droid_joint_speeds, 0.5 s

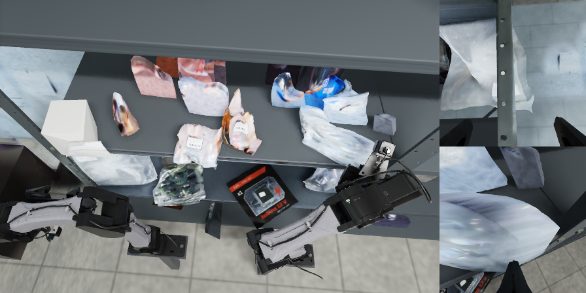R joints -67 56 99 -84 -34 -30, 158 -352 787, 77 -33 -54, -38 -93 3, 0. L joints 96 95 83 -86 57 -78, 107 515 598, 83 1 -56, 1 100 4, 92. Camera -179 15 1444, 50 1 -87, 6 -100 2

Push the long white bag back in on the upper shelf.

[0.00, 0.01, 0.01, 0.00, -0.01, 0.01, 1.00, 0.00, 0.00, 0.00, 0.00, 0.00, 0.00, 0.00]
